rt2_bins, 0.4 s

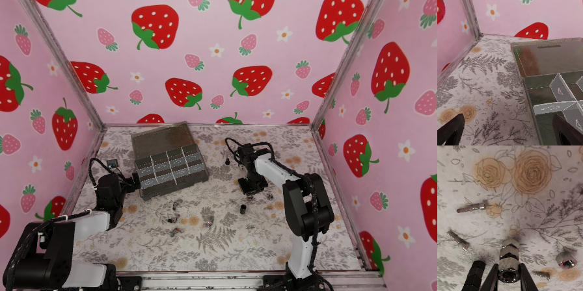R 324 -187 50, 0 0 -100, 32 -95 0, 25. L 383 332 105, 90 20 -39, 21 -98 -2, 95. Camera -106 -53 892, 63 -1 -78, -1 -100 0

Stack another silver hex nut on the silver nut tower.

0 128 128 128 128 128 128 216 128 128 128 128 128 128 0
